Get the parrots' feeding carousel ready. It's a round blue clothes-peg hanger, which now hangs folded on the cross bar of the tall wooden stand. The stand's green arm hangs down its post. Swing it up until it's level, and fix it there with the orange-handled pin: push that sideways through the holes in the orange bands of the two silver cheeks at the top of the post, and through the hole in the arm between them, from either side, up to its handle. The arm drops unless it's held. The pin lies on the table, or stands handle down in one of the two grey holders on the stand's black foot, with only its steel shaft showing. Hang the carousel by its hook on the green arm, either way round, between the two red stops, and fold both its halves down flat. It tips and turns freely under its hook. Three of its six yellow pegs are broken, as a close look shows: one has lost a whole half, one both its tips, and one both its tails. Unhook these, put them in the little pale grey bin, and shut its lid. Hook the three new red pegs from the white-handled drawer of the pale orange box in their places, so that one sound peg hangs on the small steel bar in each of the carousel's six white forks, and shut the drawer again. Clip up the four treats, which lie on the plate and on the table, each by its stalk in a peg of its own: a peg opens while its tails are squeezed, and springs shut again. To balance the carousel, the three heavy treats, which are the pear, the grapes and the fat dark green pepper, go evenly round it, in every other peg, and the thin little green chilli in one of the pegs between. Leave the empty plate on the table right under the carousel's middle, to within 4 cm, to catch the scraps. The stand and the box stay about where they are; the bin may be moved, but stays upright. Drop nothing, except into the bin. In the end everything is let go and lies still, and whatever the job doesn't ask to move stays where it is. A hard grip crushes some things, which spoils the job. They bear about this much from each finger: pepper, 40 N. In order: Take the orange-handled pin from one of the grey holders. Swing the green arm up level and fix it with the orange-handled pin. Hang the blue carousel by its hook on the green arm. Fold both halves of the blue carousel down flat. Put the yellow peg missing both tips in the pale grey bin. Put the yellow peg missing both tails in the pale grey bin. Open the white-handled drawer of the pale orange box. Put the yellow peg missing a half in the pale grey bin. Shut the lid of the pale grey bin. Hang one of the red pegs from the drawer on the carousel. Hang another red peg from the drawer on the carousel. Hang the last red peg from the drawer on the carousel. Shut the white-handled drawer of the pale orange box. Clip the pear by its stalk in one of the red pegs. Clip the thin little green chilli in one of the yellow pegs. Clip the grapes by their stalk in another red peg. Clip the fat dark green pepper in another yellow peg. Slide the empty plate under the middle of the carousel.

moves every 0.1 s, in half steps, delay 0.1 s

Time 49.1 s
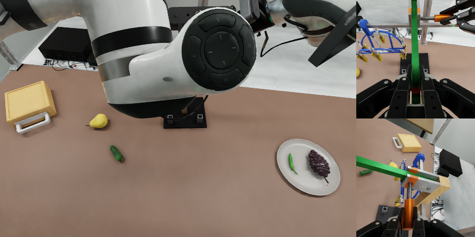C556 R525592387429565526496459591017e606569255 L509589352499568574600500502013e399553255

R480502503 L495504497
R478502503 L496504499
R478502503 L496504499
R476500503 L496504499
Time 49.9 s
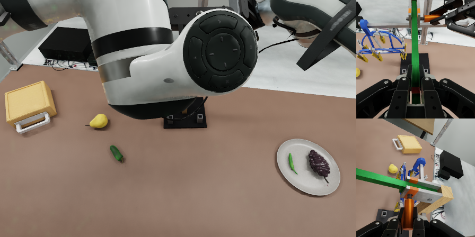C556 R518592386429565526496459591017e603572257 L509589352499567574600500502013e399553255

R488502504 L496504499
R488502504 L496504499
R490500503 L496504499
R490500503 L496504499
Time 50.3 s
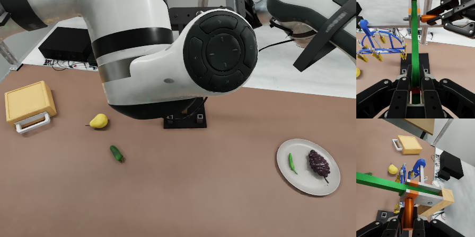C556 R517592386429565526495459591017e603572257 L509589352499567574600500502013e399553255

R494500503 L496504499
R497500505 L496504499
R499500504 L496504499
R499500504 L496504499
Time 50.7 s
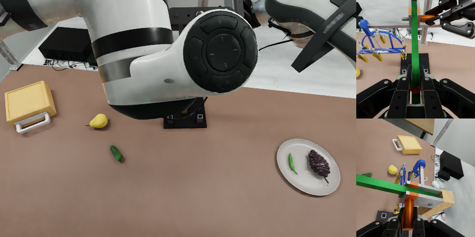C556 R516592386429565526495459591017e602573257 L509589352499567574600500502013e399553255

L496504499
L496504499
L496504499
L496504499
L496504499
L496504499
L496504499
L496504499
L498504498
L497504496500498500524
L497504496500498500524
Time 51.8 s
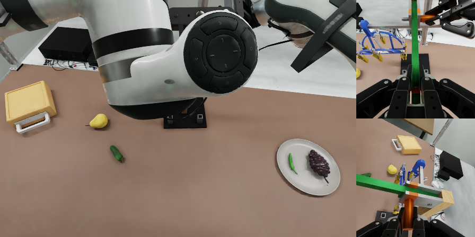C556 R516592387429565526496458591017e602573258 L509589352498567574600500502013e399553255

L497504496500498500524
L496504503500498498513
L481480496500496498495
L467456482497496496494
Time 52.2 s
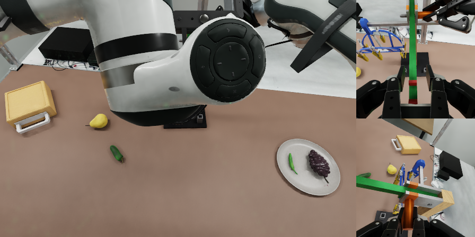C556 R516592387429565527496458591017e602573258 L510589350498567574600501501036e399553254

L438468517495496497495
L412488552492498497500
L391520590488500498500
L382542613486502498500
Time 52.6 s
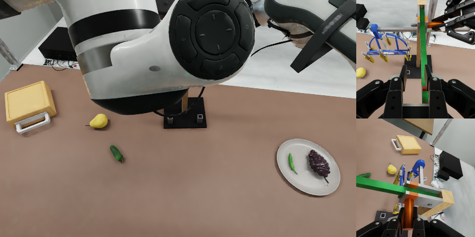C556 R516592387429565527496458591017e602573258 L502583352497567574600501504031e396551254

L381550619486504498500
L384548613486504498500
L389544604488504498500
L393540601487504496500
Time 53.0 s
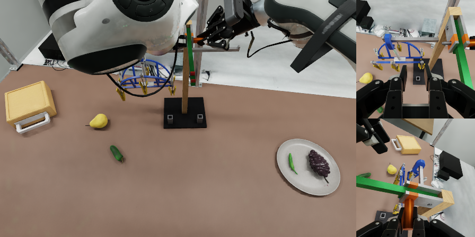C556 R516592387429565527496458591017e602573258 L485588372495571570600502505031e389549257

L394538599487504496500
L395538601487504496500
L418548594491504495500
L445560586493504495500
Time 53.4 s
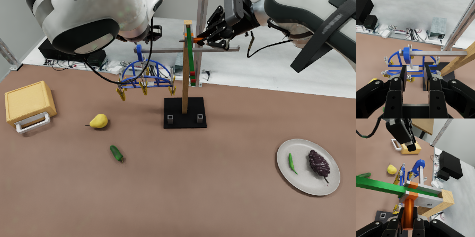C556 R516592387429565527496458591017e602573258 L468592388495575566600502505031e385549260

L479554555495504495500
L502542532495506495500
L510524515497506494500
L509510509497504494500
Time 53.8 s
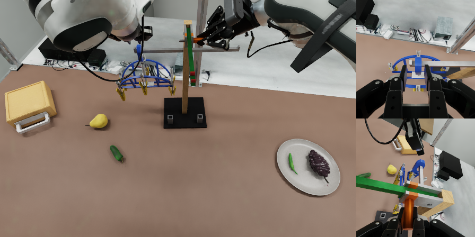C556 R516592387429565527496458591017e602573258 L462598395495576565600503505031e384551264

L507504509499504494500
L505504507497504494500
L503504510499504494500
L499504508
